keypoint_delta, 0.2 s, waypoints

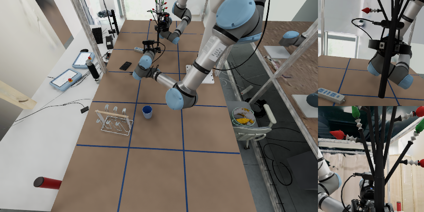R -3 585 1152, -30 -17 -94, -95 1 30, 15. L -44 656 1026, 15 26 95, 98 -12 -12, 56. Camera 1006, 0 82 57, 100 0 0

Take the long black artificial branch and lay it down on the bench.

R499502459487502505514502496 L502483515536490481532472510
